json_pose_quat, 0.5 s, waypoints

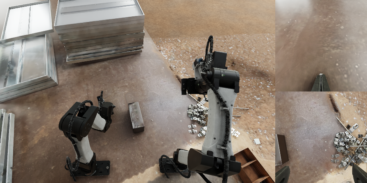R 276 -279 343, 50 -1 -87, -2 -100 0, 94. L 375 206 16, 80 30 -52, 35 -94 0, 2. Camera -105 -18 881, 57 -1 -82, -3 -100 0
{"right": {"position": [0.276, -0.279, 0.343], "rotation": [0.001, 0.966, -0.009, 0.257], "gripper": 0.094}, "left": {"position": [0.375, 0.206, 0.016], "rotation": [0.086, -0.859, -0.154, -0.482], "gripper": 0.002}}

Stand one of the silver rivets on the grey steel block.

{"left": {"position": [0.372, 0.195, 0.035], "rotation": [0.076, -0.876, -0.179, -0.440], "gripper": 0.000}}
